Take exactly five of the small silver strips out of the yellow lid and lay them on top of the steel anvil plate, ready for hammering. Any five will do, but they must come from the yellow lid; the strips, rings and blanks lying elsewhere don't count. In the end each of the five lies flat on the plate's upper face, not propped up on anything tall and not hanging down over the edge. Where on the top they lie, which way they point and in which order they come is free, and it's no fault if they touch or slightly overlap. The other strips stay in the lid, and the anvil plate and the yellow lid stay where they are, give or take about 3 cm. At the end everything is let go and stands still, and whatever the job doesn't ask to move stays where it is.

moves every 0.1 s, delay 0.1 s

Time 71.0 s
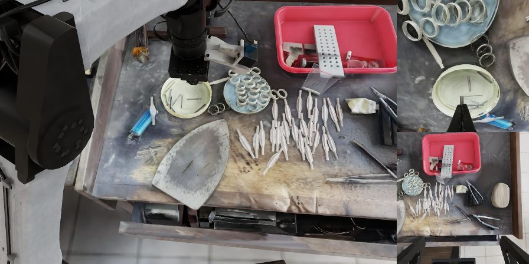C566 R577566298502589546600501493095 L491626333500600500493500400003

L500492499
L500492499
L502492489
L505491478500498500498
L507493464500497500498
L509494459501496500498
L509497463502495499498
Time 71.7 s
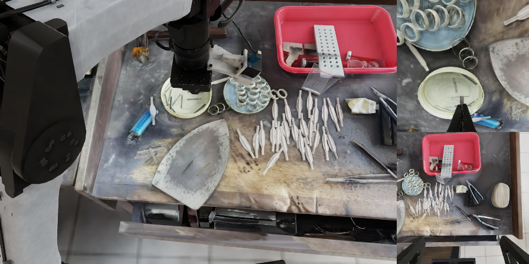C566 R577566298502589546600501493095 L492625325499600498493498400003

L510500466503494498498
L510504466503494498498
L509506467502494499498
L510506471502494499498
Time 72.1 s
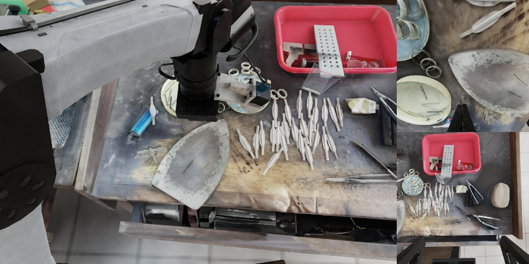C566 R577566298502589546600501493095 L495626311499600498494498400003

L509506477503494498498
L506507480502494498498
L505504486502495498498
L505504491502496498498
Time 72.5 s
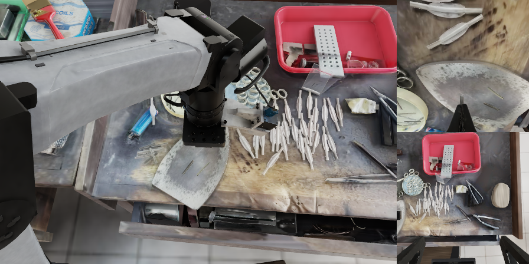C566 R577566298502589546600501493095 L497629302499600498497498400003

L504505493502497498498
L502503495502497499498
L502504497
L502504500502498499498
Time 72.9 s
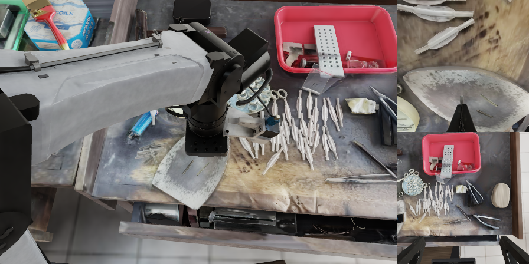C566 R577566298502589546600501493095 L498631300500600499498499400003

L500505500
L499507500
L500508500
L500508500
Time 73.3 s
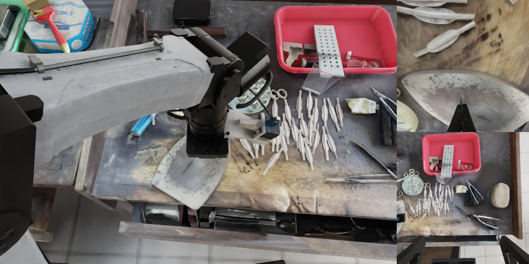C566 R577566298502589546600501493095 L499633300501600500498500400003

L499507500
L499506499
L499505499
L498504499
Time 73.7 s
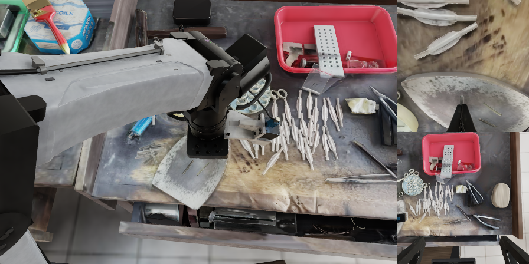C566 R577566298502589546600501493095 L499634300501600501498501400003

L498504499
L498504498
L498504498
L498504498
L498507498
L498509498
L498508499
L498506500
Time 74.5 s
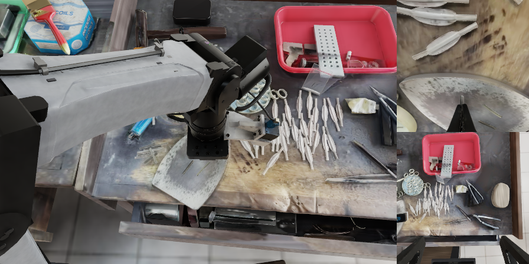C566 R577566298502589546600501493095 L499634300502600501499501400003

L498505500499499501514
L498506499499499501508
L498505499499499501506
L498505499
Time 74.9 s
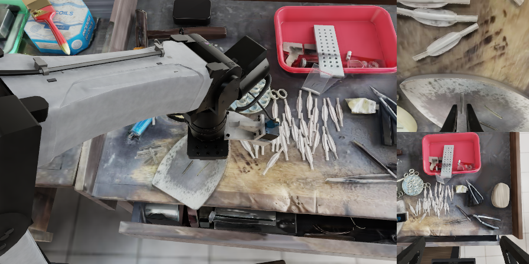C566 R577566298502589546600501493095 L499634300502600501499501400012

L498505499
L498505499
L498505499
L498496499
L498486499
L497477501
L498468504
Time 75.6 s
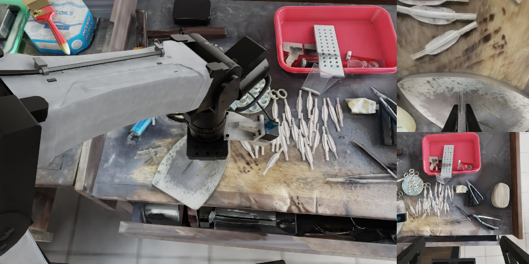C566 R577566298502589546600501493095 L499634300501600500499500400011

L498471514501499499513
L496476521502499499513
L494483533503499498508
L493488541503500498500
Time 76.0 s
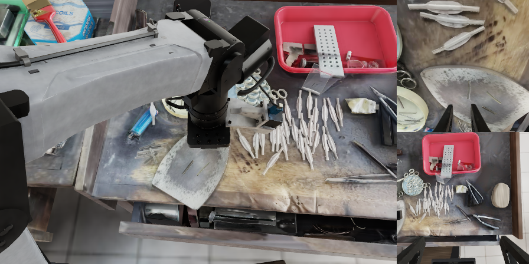C566 R577566298502589546600501493095 L499627304502600502501502400023

L495494536
L494499536502502500500
L495500535502503499500
L496499534502503499500
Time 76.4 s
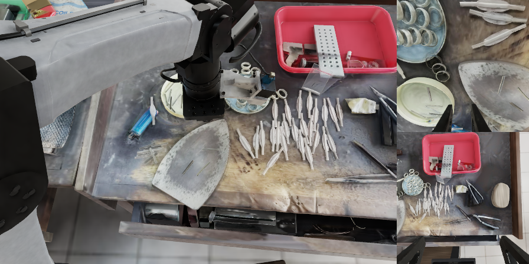C566 R577566298502589546600501493095 L497626316504600505504504400024

L496499533502502499500
L497500528502502499500
L498501523502503499500
L498501518
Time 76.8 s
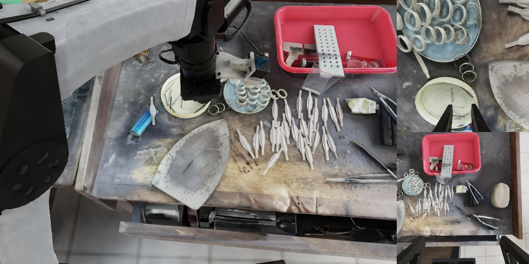C566 R577566298502589546600501493095 L496627326505600507505507400024

L497502514500502500500
L496502511
L494504508499500500500
L494503507
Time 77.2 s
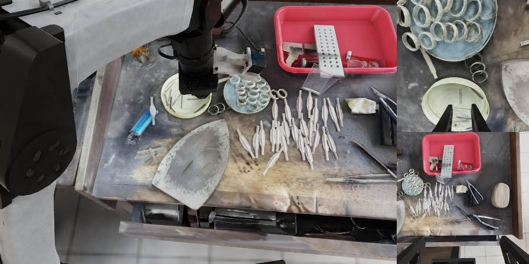C566 R577566298502589546600501493095 L495628329505600507504507400024

L494504506499500500500
L494506505498500501500
L496505504
L496504504
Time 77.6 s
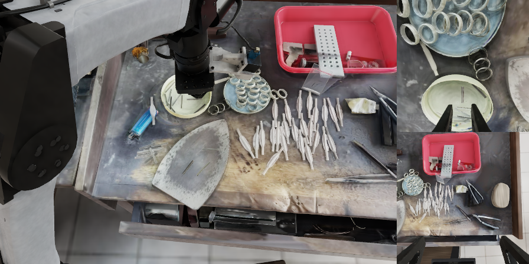C566 R577566298502589546600501493095 L493630330504600506506506400024

L498501504
L498499504
L499499504
L499499504
L499499504
L499499504
L499499504
L499499504
L498504506499501500495
L497508507498501501495
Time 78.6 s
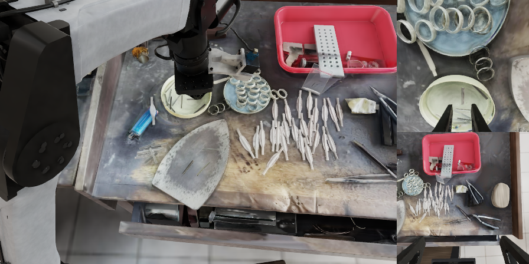C566 R577566298502589546600501493095 L493631330504600505506505400023

L497513504497501502500
L497515499496501502500
L497515496495501502500
L497515496495501502500
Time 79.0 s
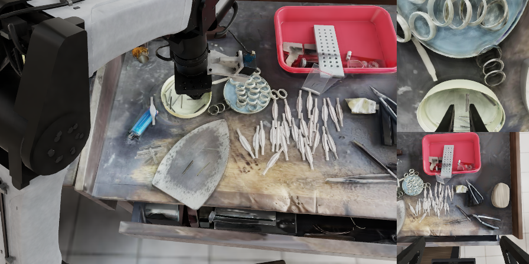C566 R577566298502589546600501493095 L492635331502600502506502400020

L497515495495501502500
L498514495496501502500
L496517494495500502500
L495521492494500503500
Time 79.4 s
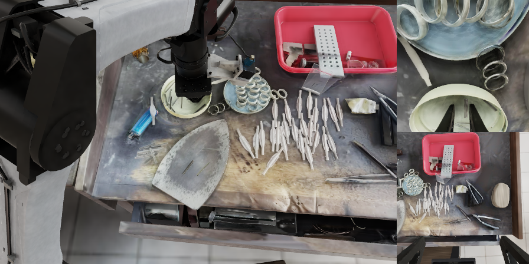C566 R577566298502589546600501493095 L492637331501600501506500400020

L494522490494500503500
L493524489494500503500
L493524488494501503500
L493524488494500503500
L493524488494500503481
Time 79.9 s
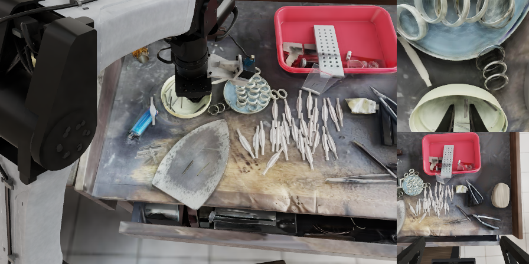C566 R577566298502589546600501493095 L492637331501600500506500400020

L493524488494500503481
L493524488494500503494
L493524488494500504500
L493524488494501503500
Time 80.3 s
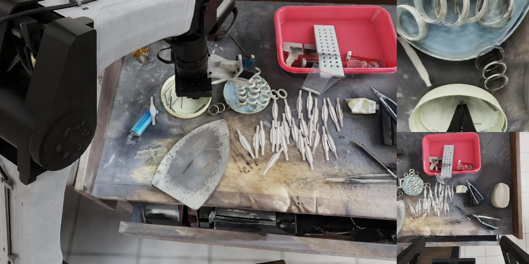C566 R577566298502589546600501493095 L492637331501600500506500400003

L493524488494500504500
L496508494496500502498
L500492500498500501498
L500481499499500500498
L500469499501500499498
L499467493
L499464489
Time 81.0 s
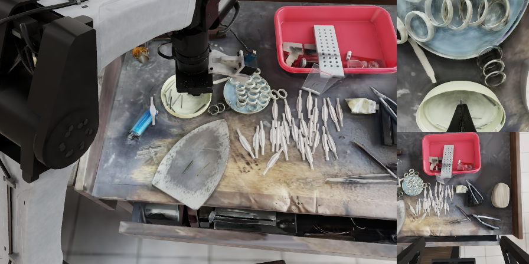C566 R577566298502589546600501493095 L492634331500600499506499400003

L500467492
L501472495
L502479498
L502484498
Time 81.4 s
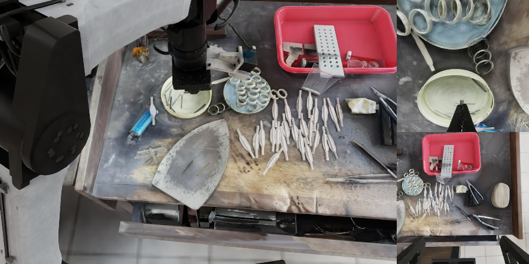C566 R577566298502589546600501493095 L491630330500600499506499400003

L502484498
L502484499
L502484499
L502484499
L505483492502497498498
L507482484502493498498
L511484472502487498498
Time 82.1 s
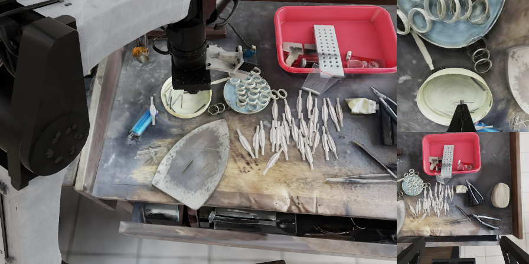C566 R577566298502589546600501493095 L491629329500600499507499400003

L514491461501482499498
L517499457501478499498
L517503461501477499498
L512502475502481498498
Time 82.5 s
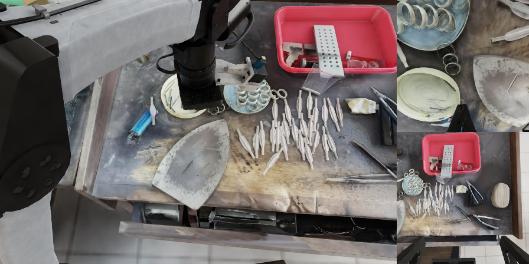C566 R577566298502589546600501493095 L495627317499600498520498402003

L510503482503482498498
L509504485503483497498
L508504485503486497498
L509505488503490498498
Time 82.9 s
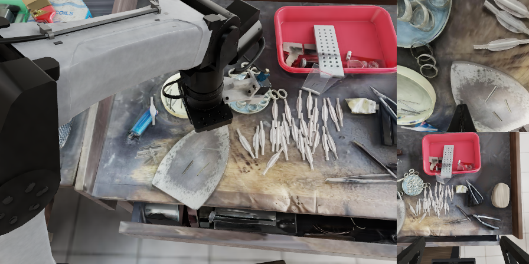C566 R577566298502589546600501493095 L497630309499600498535498406003

L509506492503494497498
L507505495503496497498
L504506497503497498498
L504504499503498498498
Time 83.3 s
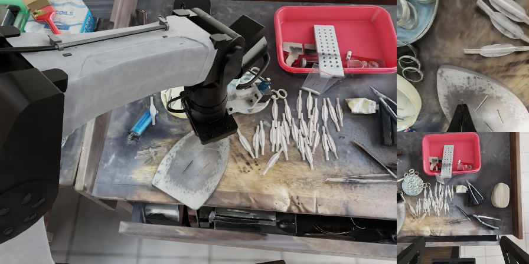C566 R577566298502589546600501493095 L498633306500600498540499408003

L504504500503498498498
L503505500502499498498
L502507499
L502506499
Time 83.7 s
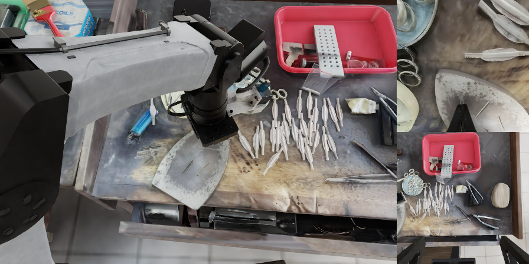C566 R577566298502589546600501493095 L499635307501600500540499409003

L501505499
L501503498
L501503498
L501503498
L501503498
L501503498
L501503498
L501503498
L500503498
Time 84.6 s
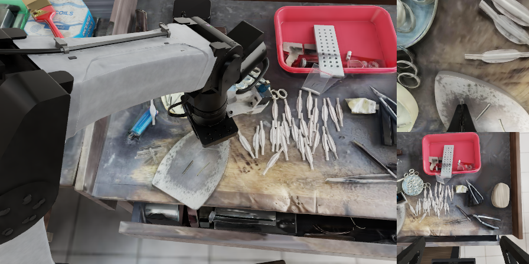C566 R577566298502589546600501493095 L499635307501600500540500409003

L500503498
L500503498
L500503497
L500503497
L500503497
L500503497
L500503497
L500503498499500501514
L500503498499500501508
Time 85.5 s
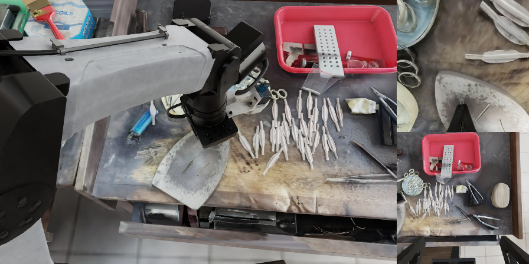C566 R577566298502589546600501493095 L499635307502600501541500409004

L500503498499500501505
L498503501
L498503500
L499503500
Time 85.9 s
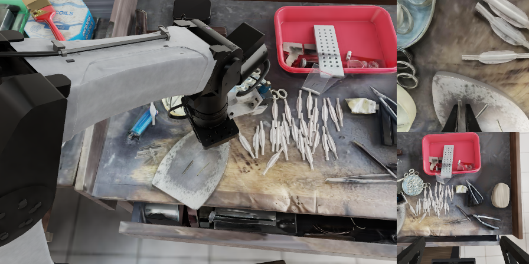C566 R577566298502589546600501493095 L500635306502600501541500409010

L499503500
L498494500
L499484500
L498476503
L498467505
L498469512502496499514
L496474515502494498514
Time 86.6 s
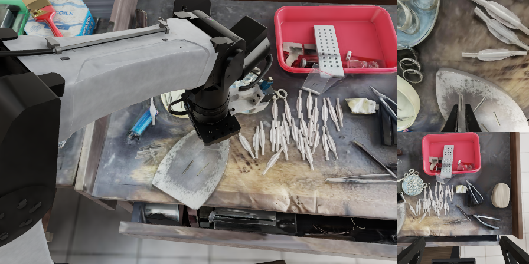C566 R577566298502589546600501493095 L500631307501600500541499409013

L492480524503488498508
L491482533504483497500
L492486539504480496500
L493493538504481497500
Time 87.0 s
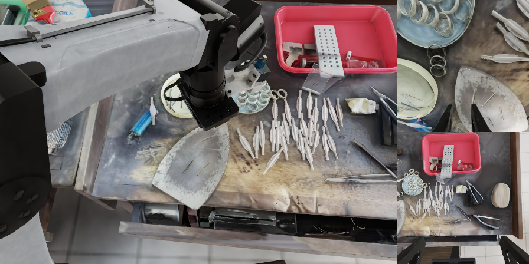C566 R577566298502589546600501493095 L499627313504600503551501414024

L495500527502486498500
L496504523501488499500
L497503522502489498500
L498501523502489498500
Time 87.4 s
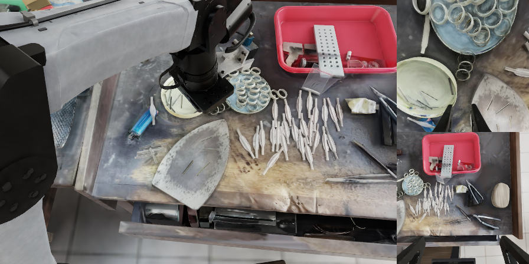C566 R577566298502589546600501493095 L497627320505600505562501422024

L496502520502491499500
L496503516501494500500
L495504512500496500500
L494503511500497501500
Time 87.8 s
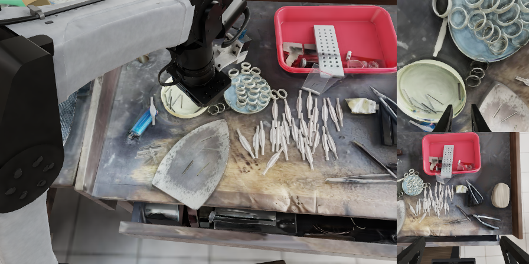C566 R577566298502589546600501493095 L495629323505600506568501427024

L494503511500497501500
L494504511500497501500
L495503511
L495502510
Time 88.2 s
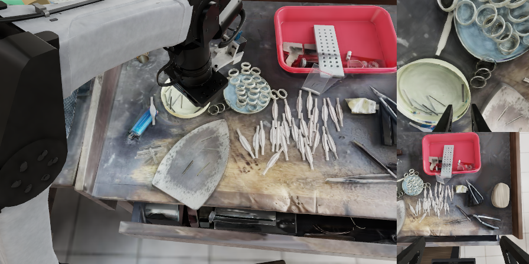C566 R577566298502589546600501493095 L494630324504600505569500428024

L497500510
L498500509
L498500508
L498500508
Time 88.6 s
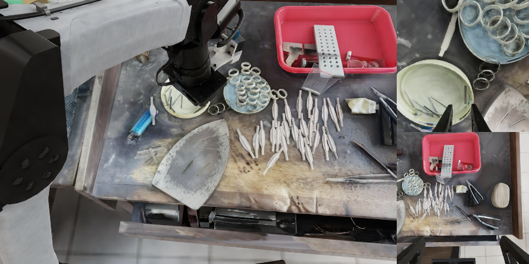C566 R577566298502589546600501493095 L494631325505600505570500428024

L497500507
L497500507
L497500507
L497500507
L497500507
L497500507
L497500507
L497500507
L498499507
L499499505
L500498503
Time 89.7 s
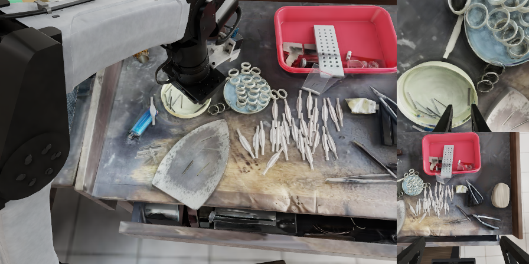C566 R577566298502589546600501493095 L493631326505600506571501429024

L500499501
hold
L500503499499500501493
L500507497498500502493
L499512496497500502495
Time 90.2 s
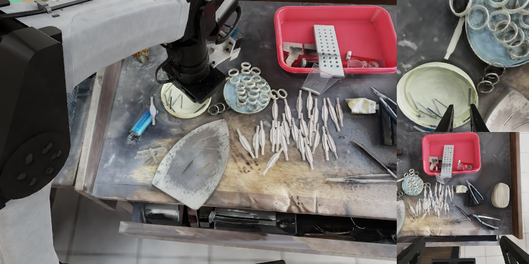C566 R577566298502589546600501493095 L493631326505600505571500429019

L499515496496500503500
L499515495496500503500
L498516495496500503500
L499513495496500503500
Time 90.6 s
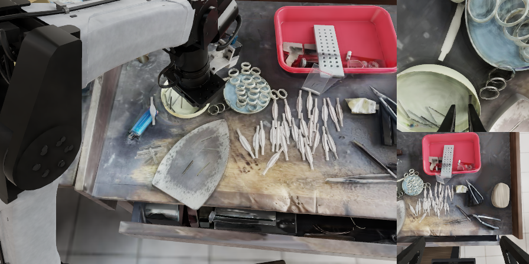C566 R577566298502589546600501493095 L493637325502600501571499429017

L499512496497500503500
L498513495496500503500
L498515495496500503500
L498515495497500503500
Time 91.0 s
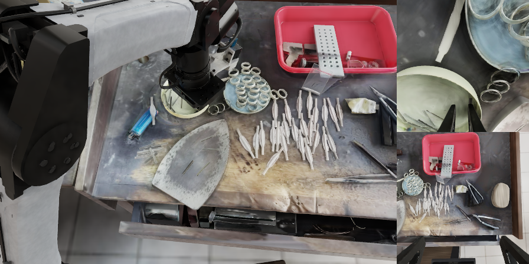C566 R577566298502589546600501493095 L493637325501600500571499429017

L498515495497500503500
L498515494497500503490
L498515494497500503490
L497515494497500503500
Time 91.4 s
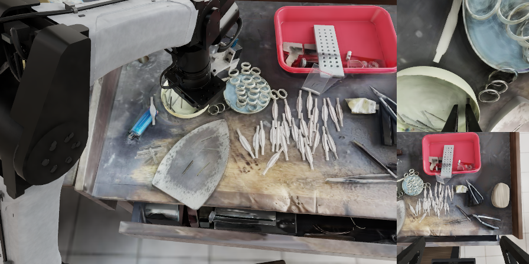C566 R577566298502589546600501493095 L493637325502600499571498429003

L495515496497500504500
L495515496497500504500
L495515496497500503500
L497502499501500501500
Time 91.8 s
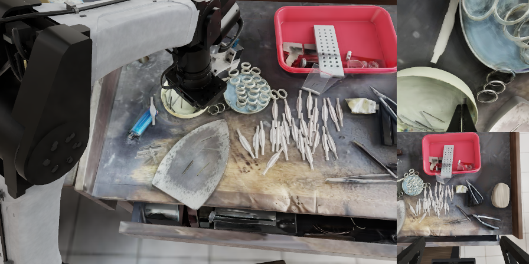C566 R577566298502589546600501493095 L493637325502600499571498429003

L499489502504500499500
L499484502505500498500
L500480503506500498500
L499482502505500498514
L499485501504500499514
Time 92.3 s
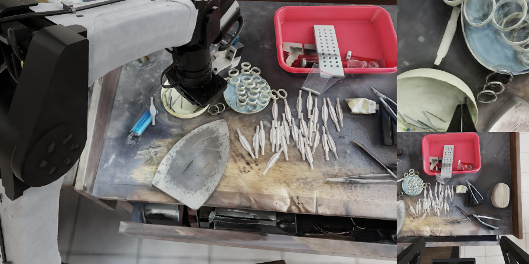C566 R577566298502589546600501493095 L494635326503600501571499429009

L498488500503500500508
L498490499
L498490499
L498490499
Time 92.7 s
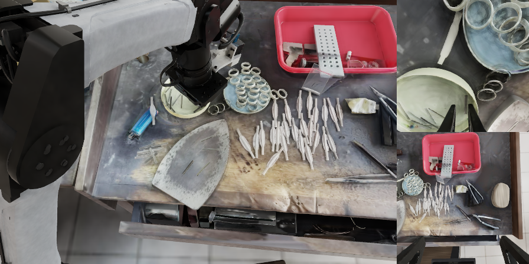C566 R577566298502589546600501493095 L494635326503600502571499429017

L498490499
L499490499
L499490499
L499492498
L499496498
L499497497
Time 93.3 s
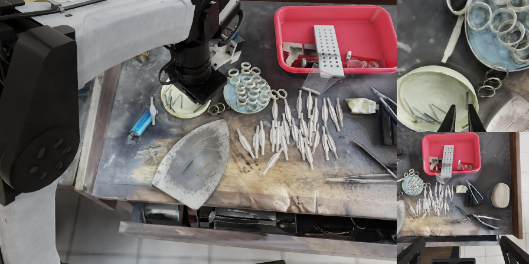C566 R577566298502589546600501493095 L494633326504600504571500429017

L499497497
L499497497
L499497497
L499497498500500500495
L500497498500500500495
L500497498
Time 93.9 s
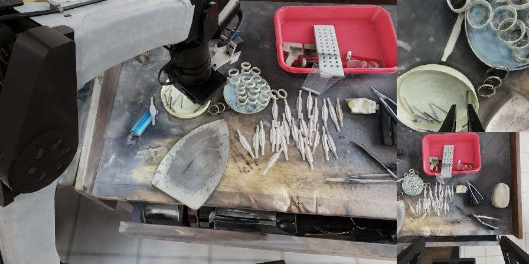C566 R577566298502589546600501493095 L493633326503600504571500430014

L500497498
L500497498
L500497498
L500497498500501500508
L500497499500501500508
L499498499
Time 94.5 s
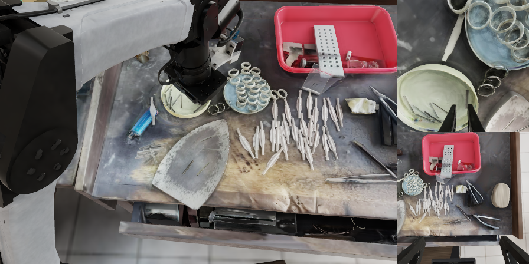C566 R577566298502589546600501493095 L494633326504600504571500430017

hold
L499500498
L499500498
L500502499
L501505499498501501500
L500508499497501501500
L500511498497501502500
L499515498496501503500
L499519497495501503500
L498523496494501504500
L498526495493501504500
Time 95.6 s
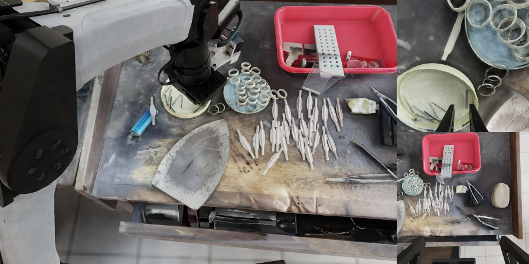C566 R577566298502589546600501493095 L493634326503600503571500430020

L497526494493501504500
L496526493493501504500
L495523492494501504500
L494524490494501504500
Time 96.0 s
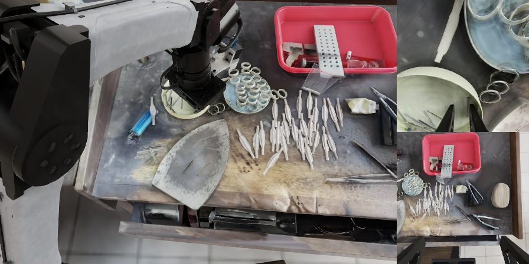C566 R577566298502589546600501493095 L493637325501600500571499430020

L494524490494501504500
L494524489494501504500
L494523489494501504481
L494523489494501504481
L494524489493501504493
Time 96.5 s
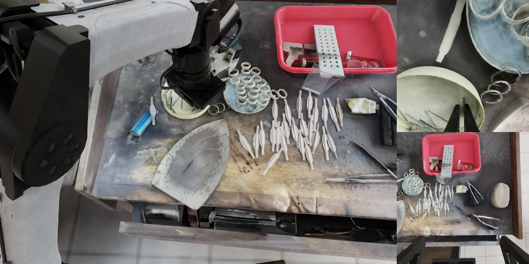C566 R577566298502589546600501493095 L493637325501600501571500430002

L494524489493500504500
L494523489493500504500
L494524489493501504500
L498507496495501502499
L503490502497501501499
L503477502499501500499
L503468503501501499499
